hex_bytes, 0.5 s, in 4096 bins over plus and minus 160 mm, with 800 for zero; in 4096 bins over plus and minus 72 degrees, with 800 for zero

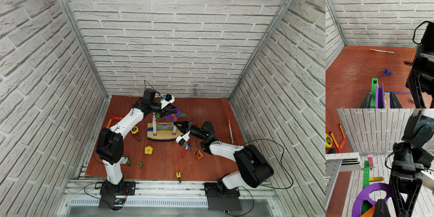R 89 676 418, -91 -5 40, 5 -100 -1, 0. L 84 633 488, 96 26 4, 4 0 -100, 25. Camera 915, 1 79 62, 100 -2 0

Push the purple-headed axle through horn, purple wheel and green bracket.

7AB80682A800800800FFF800800800800800800BA0
